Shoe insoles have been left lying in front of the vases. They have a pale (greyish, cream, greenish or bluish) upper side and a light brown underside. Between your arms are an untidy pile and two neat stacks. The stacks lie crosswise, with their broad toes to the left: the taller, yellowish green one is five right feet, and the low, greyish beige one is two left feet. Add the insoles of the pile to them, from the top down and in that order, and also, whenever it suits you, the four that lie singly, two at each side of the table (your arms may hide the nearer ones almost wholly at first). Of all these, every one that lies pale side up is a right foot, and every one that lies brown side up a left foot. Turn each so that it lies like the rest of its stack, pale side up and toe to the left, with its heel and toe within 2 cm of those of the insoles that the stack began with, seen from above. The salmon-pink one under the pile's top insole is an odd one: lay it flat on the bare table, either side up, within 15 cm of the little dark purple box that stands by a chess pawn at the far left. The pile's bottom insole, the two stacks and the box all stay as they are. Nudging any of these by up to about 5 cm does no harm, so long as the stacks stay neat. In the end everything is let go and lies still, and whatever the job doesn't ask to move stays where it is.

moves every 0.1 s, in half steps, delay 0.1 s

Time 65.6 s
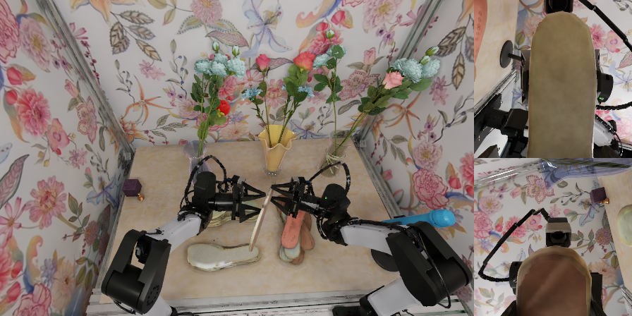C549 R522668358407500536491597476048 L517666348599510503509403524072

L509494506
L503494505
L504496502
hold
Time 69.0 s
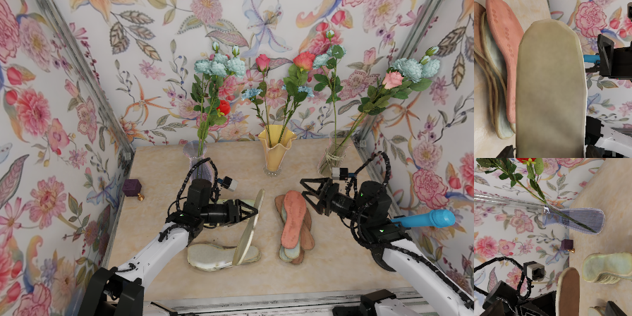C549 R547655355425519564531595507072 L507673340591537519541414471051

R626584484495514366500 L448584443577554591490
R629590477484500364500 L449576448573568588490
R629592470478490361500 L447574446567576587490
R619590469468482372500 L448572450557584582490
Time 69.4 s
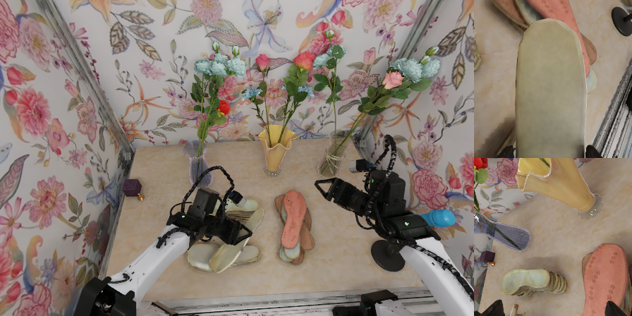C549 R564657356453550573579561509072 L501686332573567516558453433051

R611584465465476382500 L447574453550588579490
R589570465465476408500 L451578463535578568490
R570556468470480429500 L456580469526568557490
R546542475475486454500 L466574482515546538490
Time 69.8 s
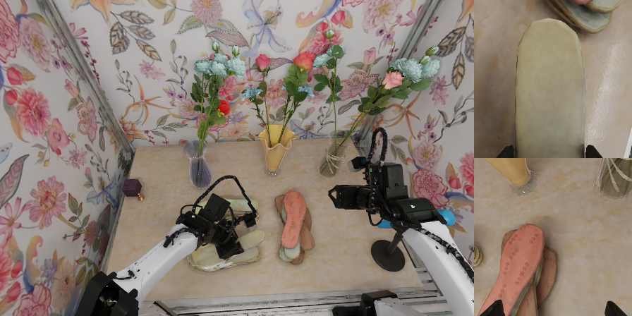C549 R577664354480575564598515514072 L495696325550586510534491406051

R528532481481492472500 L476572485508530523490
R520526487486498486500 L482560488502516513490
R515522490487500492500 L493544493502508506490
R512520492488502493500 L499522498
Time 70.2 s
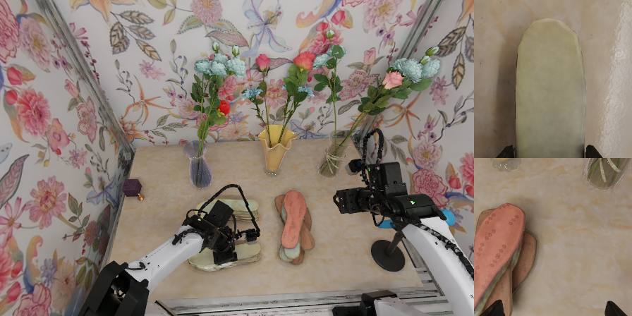C549 R581666352487580559598502519072 L491706323540592507520499402051

R510518493489502495500 L502514499
R507516493491502497500 L501510497
R504510495 L498510494
R503504498 L497510492
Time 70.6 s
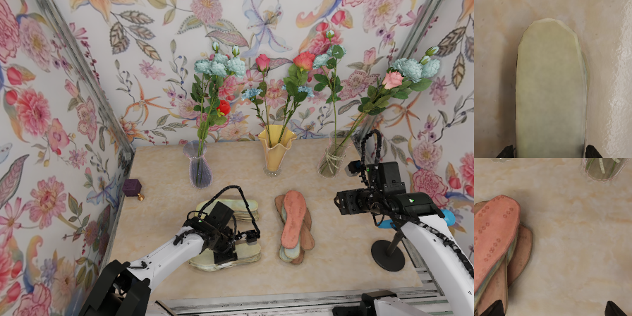C549 R582668351489582556598501519072 L492706324540591509519501402051

L496510491495502503490
L496510491
L497508492
L497506492
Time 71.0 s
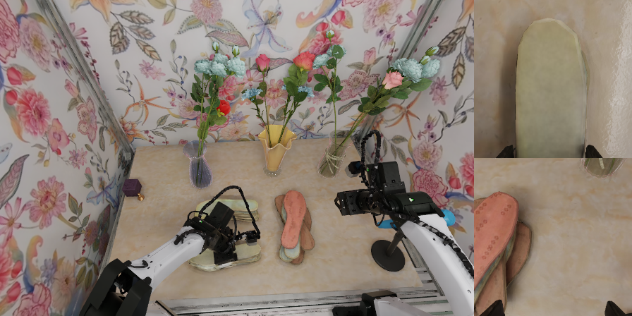C549 R582668351489583555598501518072 L492707324540591508518501402051

L498502494
L498502494
L498502497
L498502497
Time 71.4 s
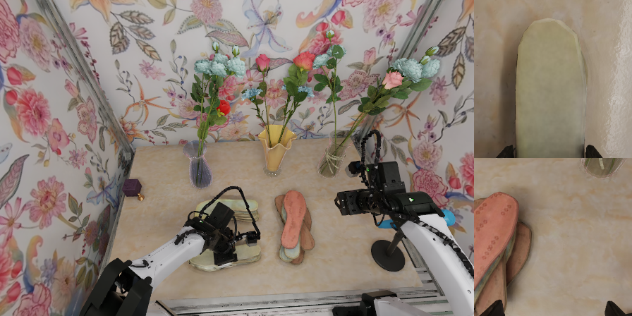C549 R582668351489583555598501518072 L492708324539592507518500402051

hold
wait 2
L499500498499498498523
L500500500499498498523
L500500500499500498518
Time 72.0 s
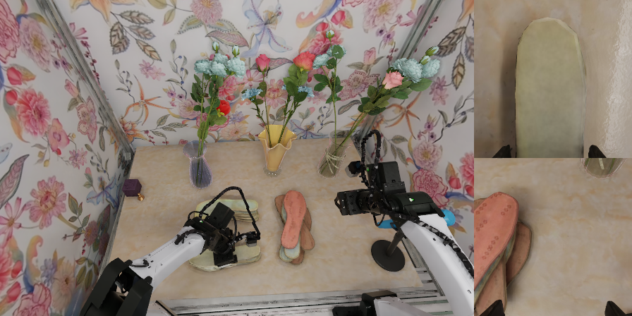C549 R582668351489583555598501518072 L491708323539592506518499402064

hold
L504498502
L504496502
L504498502
L505486504
L507474503502500499500
L520442513501490502500
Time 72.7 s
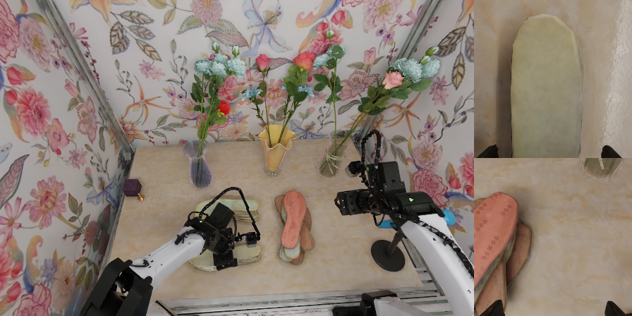C549 R582668351489583555598501518072 L491708322539592505518498402073

L534410523501480502500
L563382537503460505508
L575380541499442510508
L589390544495424511500
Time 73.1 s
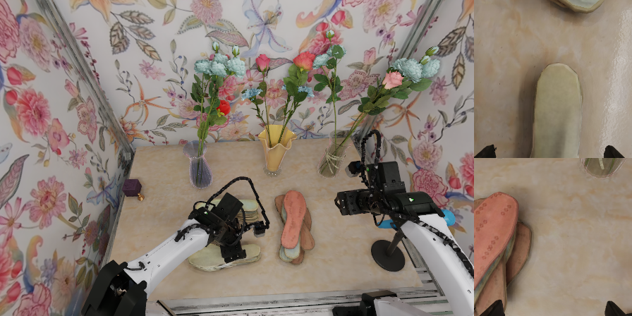C549 R582668351489583555598501518072 L500694326540591510524500403079

L591398550494410509500
L592406556497398502500
L596410561501392497500
L592424559503394491500
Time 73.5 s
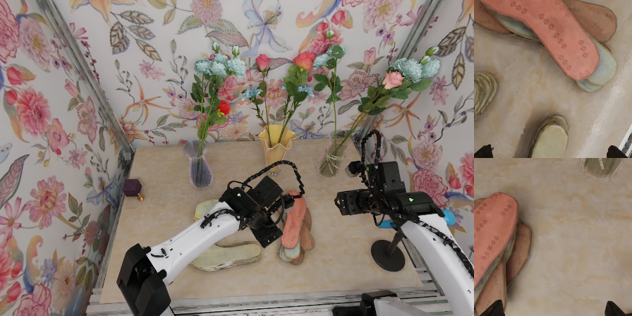C549 R582668351489583555598501518072 L521676333534591522555499417081

L585436559507396486500
L554458546506414487500
L530470538505430489500
L502484528504450495500
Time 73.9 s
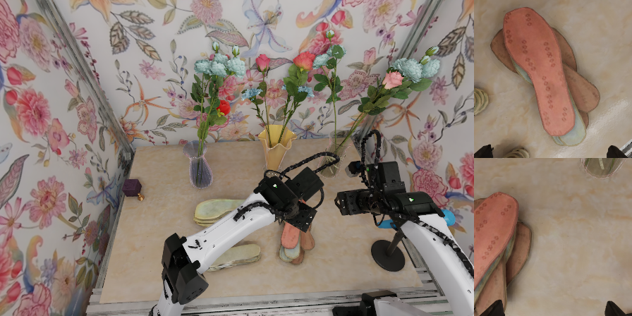C549 R582668351489583555598501518072 L539667340530589535583493445081

L490488521506466498500
L487492516508478502500
L488492515508484502500
L491490516508488502500
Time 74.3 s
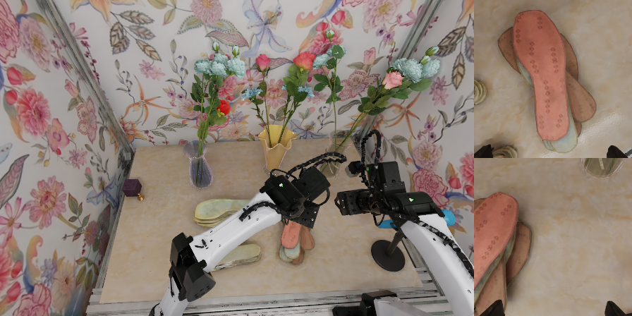C549 R582668351489583555598501518072 L539666341527588538590492456081

L491492516508490502500
L494492513508492502500
L497492509506496501500
L500492507
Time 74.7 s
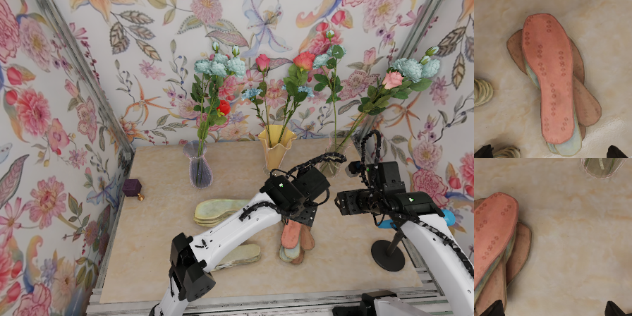C549 R582668351489583555598501518072 L538666342524588541591494460081

L502494503
hold
L502506499
L499506498
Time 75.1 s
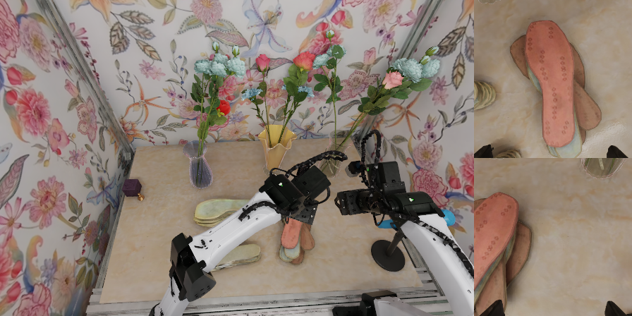C549 R582668351489583555598501518072 L538665343524587543592494461081

hold
hold
hold
L523506513506498491500
L546510530512496482500
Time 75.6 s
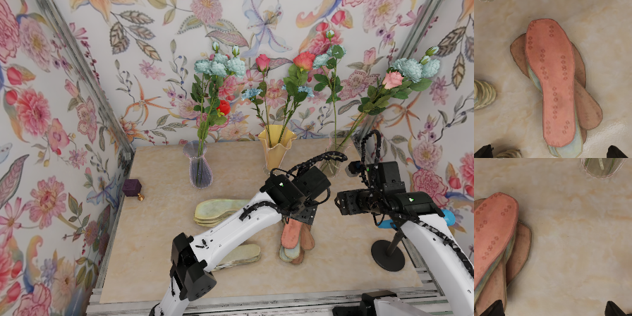C549 R582668351489583555598501518072 L538665343524587543592494461081

L555556536511494483500
L556598535508494490500
L540638521503494498500
L532654512501496502500
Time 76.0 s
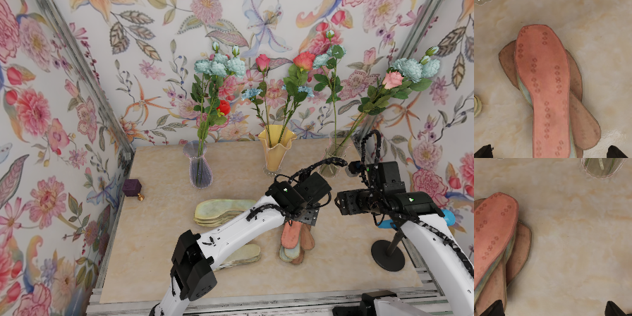C549 R582668351489583555598501518072 L543676346525586545592493462081

L517636503499496503500
L510612501499496503500
L506570501
L503546501503498498500
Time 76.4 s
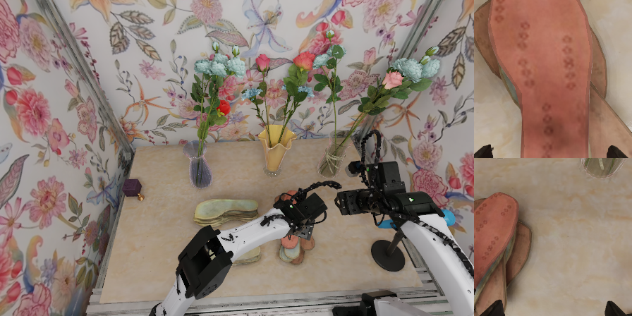C549 R582668351489583555598501518072 L543699345519589541593498463081

L505522504
L508508504
L507502503
L503504501
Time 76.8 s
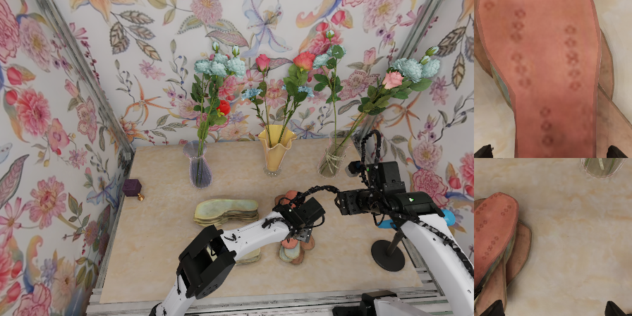C549 R582668351489583555598501518072 L543703345519589542593497463081

L500506500
L500506500
L500506500
hold
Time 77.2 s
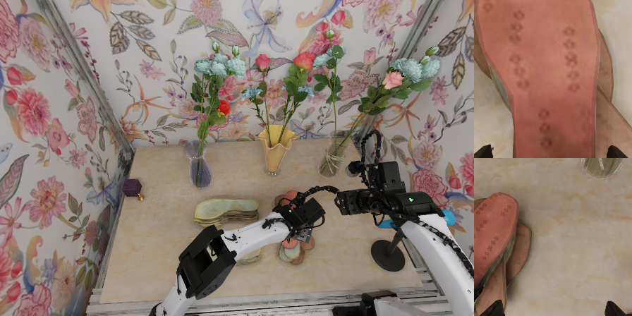C549 R582668351489583555598501518072 L543703345520588543593497464081

hold
hold
hold
hold
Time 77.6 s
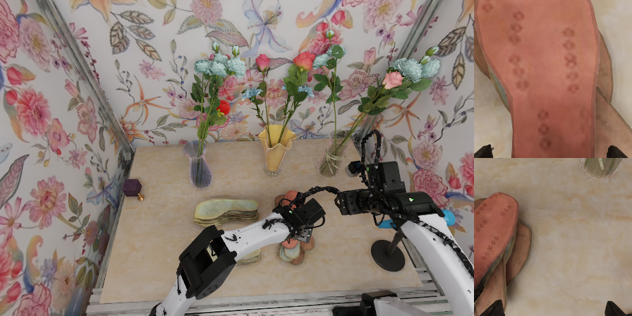C549 R582668351489583555598501518072 L543703345520588543593497464081

hold
L498504501498500501482
L499506498498500501482
L499506498498500501469
L500506500498500501479
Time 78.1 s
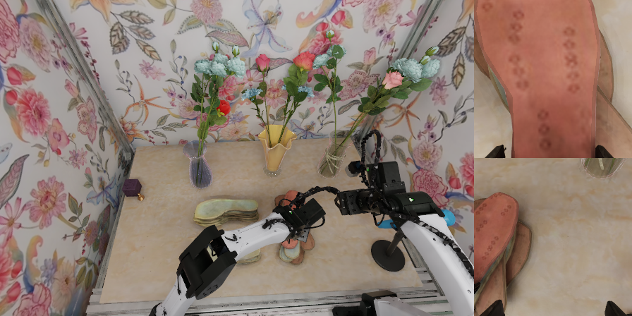C549 R582668351489583555598501518072 L543703345520588543593497464060

L500504500500500500486
L500504500500500500486
L500502500500500500486
L500492500
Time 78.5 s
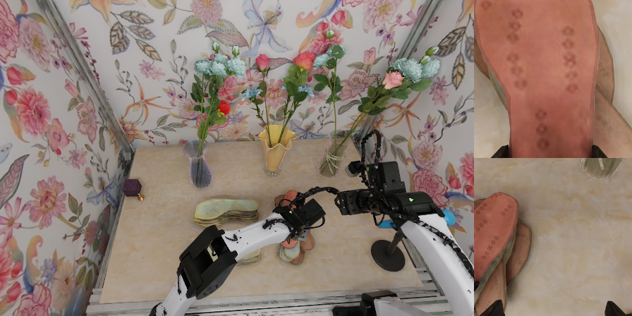C549 R582668351489583555598501518072 L543704345519588543593497464057

L500482500
L485452503498502501490
L473422506497504499490
L439388509493510497490
L410358512493514493490
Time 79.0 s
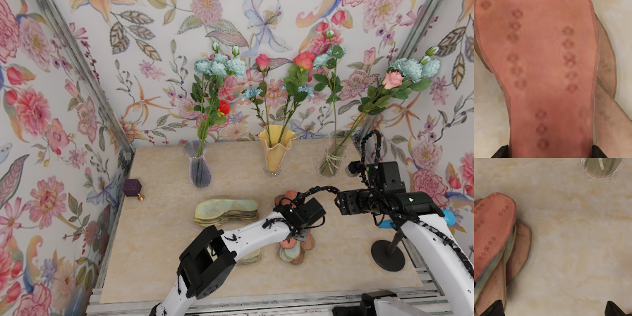C549 R582668351489583555598501518072 L541702345517589541593499464057

L376336512494512487490
L362336505494512487490
L350366487492508491490
L345396476488504496490
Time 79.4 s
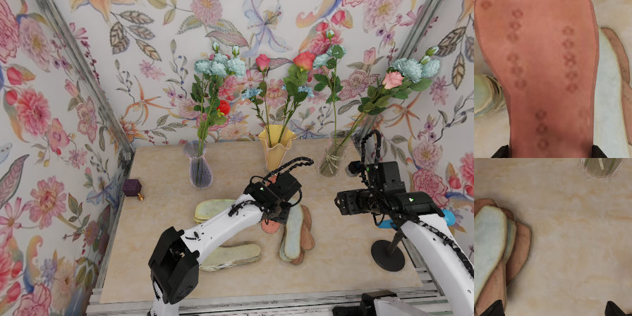C549 R582668351489583555598501518072 L523680350522589540593493464057

L336422470486496500490
L333428469488490501490
L329438470490484499490
L329446470491482501490
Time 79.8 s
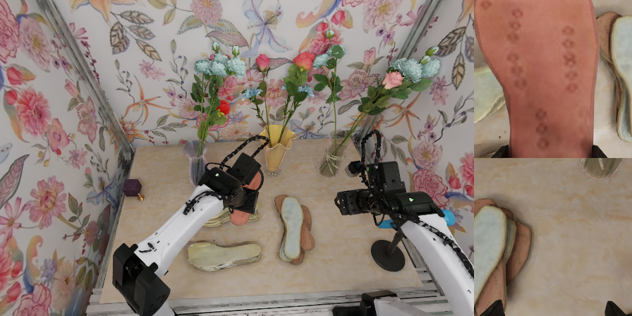C549 R582668351489583555598501518072 L497668350518591538596492473057

L329462477493478500490
L330476483494476502490
L335496494495472503490
L343504506498470504490
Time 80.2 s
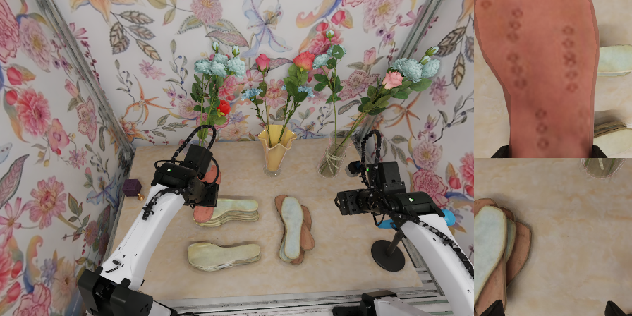C549 R582668351489583555598501518072 L466664350508592537600494493057

L353518525502468503490
L359528541505466504490
L373542570509464506490
L380554594510460508490
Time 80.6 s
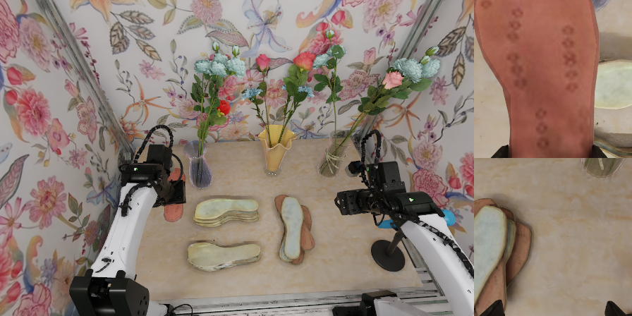C549 R582668351489583555598501518072 L441669354497594535599497517057

L393566614513460508490
L398568625516456509490
L410562639521456510490
L417552653524458511490
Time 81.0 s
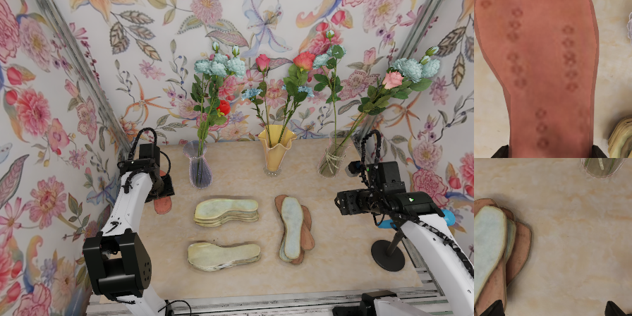C549 R582668351489583555598501518072 L425686368486595529593502537057

L430548662528460510490
L437548662528462510490
L450556634525468510490
L458560610522474507490
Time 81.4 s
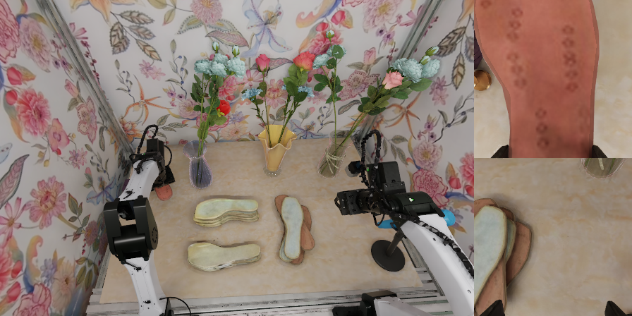C549 R582668351489583555598501518072 L416701391476592531585504553057

L470550570518482505490
L478538550517488503490
L484514534517492503490
L488508522514494503490
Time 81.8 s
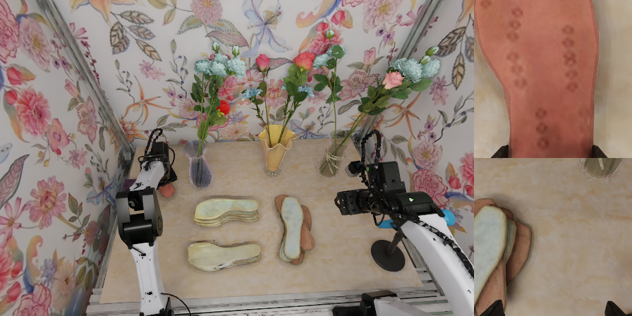C549 R582668351489583555598501518072 L413713400472590533580503560057

L489506512508496502490
L491500508506498501490
L491496508
L493496507
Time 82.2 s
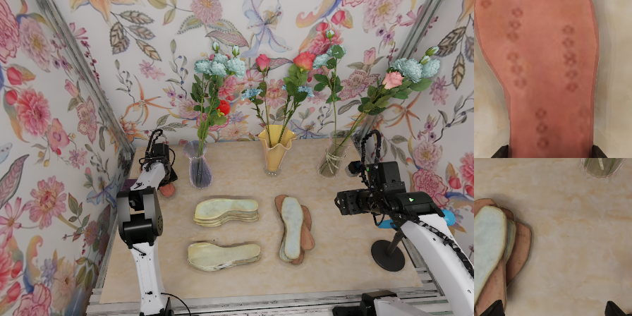C549 R582668351489583555598501518072 L412715402471589535579502561057

L493496504
L493496504
L493496504
L493496504
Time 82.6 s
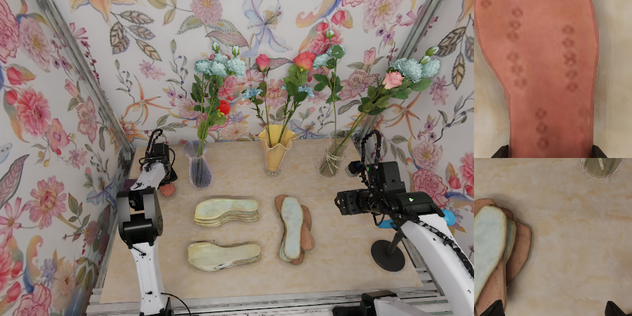C549 R582668351489583555598501518072 L412715402471589536579501561057

L494496502
L494498502
L497498502
hold
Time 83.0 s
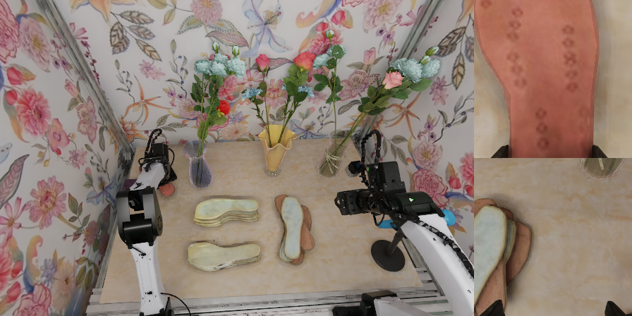C549 R582668351489583555598501518072 L411714402470588536579501561057

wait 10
L501496502
hold
hold
hold
hold
R485498496497504502500 L500500500500500500525
R472494490491508504500 L500500500500500500525
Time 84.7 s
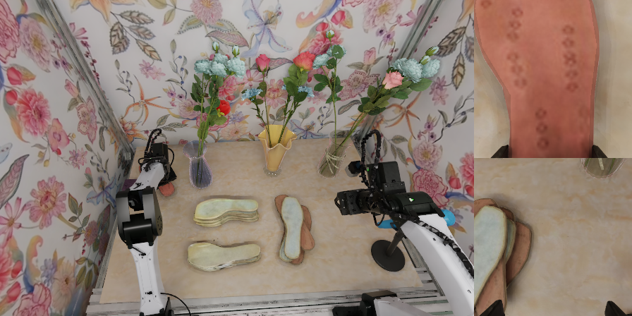C549 R582668351489583555598501518072 L411714402470588536579501562060

R437488477483520507500 L500500500500500500519
R407486461471532507500
R383494443469546504500 L501488497
R381504433467560498500 L502474496
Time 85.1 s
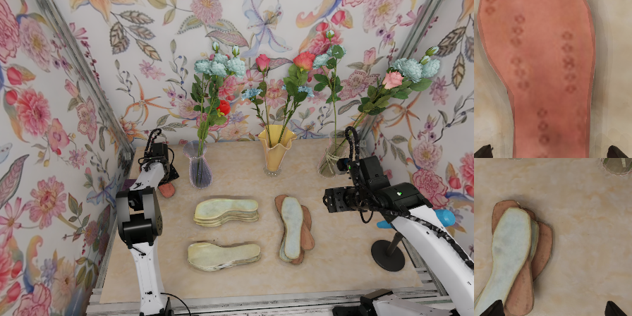C549 R569664349488586550599505515072 L411714403470588537579501562081

R398518429477564491500 L504440473500504500500
R417522433487566487500 L506412451499508498500
R456522448497558485500 L511384404499516498500
R478514464503548486500 L513362371502522496500
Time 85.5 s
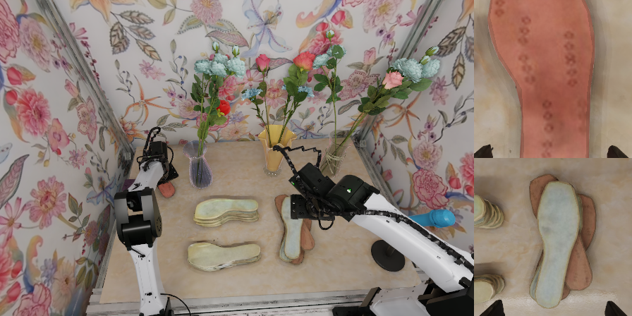C549 R545666340497591541600505496072 L411709400471588536580501561081

R507506481507536488500 L516366343502528496500
R519500492505526489500 L520380338504532495500
R523498495503516491500 L525404332502536496500
R518500495503510491500 L530420329502538496500
